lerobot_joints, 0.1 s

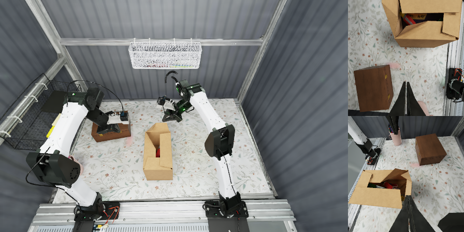R joints 23 129 136 -86 -48 -66, 374 -10 235, -17 74 -65, 99 12 -11, 0. L joints -6 97 104 -91 23 81, 307 213 243, 5 -40 -91, -100 -6 -3, 0. Camera -128 -49 877, 64 -1 -77, -2 -100 0
{"right_j1.pos": 23.5, "right_j2.pos": 128.7, "right_j3.pos": 136.1, "right_j4.pos": -85.6, "right_j5.pos": -48.3, "right_j6.pos": -65.9, "right_grip.pos": 0, "left_j1.pos": -6.5, "left_j2.pos": 97.1, "left_j3.pos": 104.3, "left_j4.pos": -91.3, "left_j5.pos": 23.1, "left_j6.pos": 80.9, "left_grip.pos": 0}

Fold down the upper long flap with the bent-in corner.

{"right_j1.pos": 22.6, "right_j2.pos": 136.6, "right_j3.pos": 147.5, "right_j4.pos": -86.1, "right_j5.pos": -47.5, "right_j6.pos": -64.8, "right_grip.pos": 0, "left_j1.pos": -6.5, "left_j2.pos": 97.1, "left_j3.pos": 104.3, "left_j4.pos": -91.3, "left_j5.pos": 23.1, "left_j6.pos": 80.9, "left_grip.pos": 0}
